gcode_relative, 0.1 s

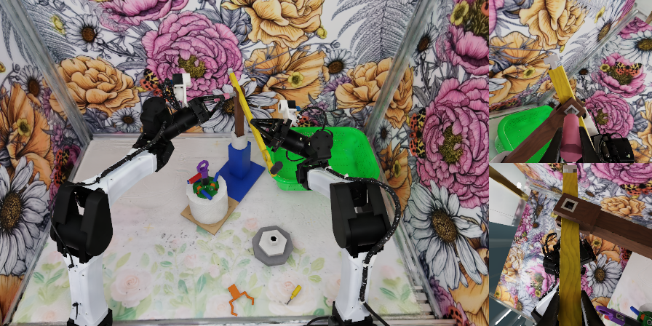R 468 -90 322, 32 91 28, 38 15 -91, 20. L 525 6 362, 54 -82 16, -64 -28 72, 15. Camera -145 -50 876, 65 -1 -76, -2 -100 0

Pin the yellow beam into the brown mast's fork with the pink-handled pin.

T1 G91 G1 X0.0 Y0.0 Z0.0 A0.0 B0.0 C0.0 S0.0
T2 G91 G1 X-0.3 Y-0.3 Z1.2 A0.0 B-0.2 C0.0 S0.0
